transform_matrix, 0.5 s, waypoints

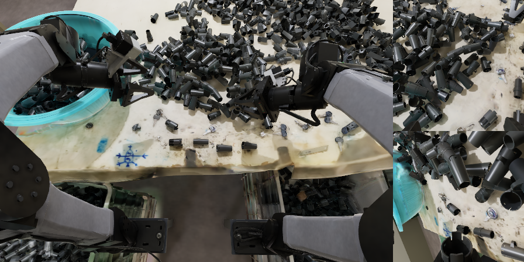R 332 -114 138, 31 72 -63, -30 -55 -78, 22. L 369 143 185, 31 -80 -51, -94 -35 -1, 77. Camera 52 2 563, 42 1 -91, 1 -100 -1
right matrix: 0.902 -0.303 0.306 0.332 -0.428 -0.552 0.716 -0.114 -0.048 -0.777 -0.628 0.138; gripper: 0.022
left matrix: 0.170 -0.937 0.306 0.369 -0.486 -0.350 -0.801 0.143 0.857 -0.013 -0.515 0.185; gripper: 0.077

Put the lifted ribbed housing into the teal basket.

right matrix: 0.977 0.092 0.193 0.331 -0.135 -0.437 0.889 -0.039 0.166 -0.895 -0.415 0.167; gripper: 0.000
left matrix: -0.110 -0.990 0.093 0.341 -0.339 -0.051 -0.939 0.070 0.934 -0.135 -0.330 0.183; gripper: 0.078
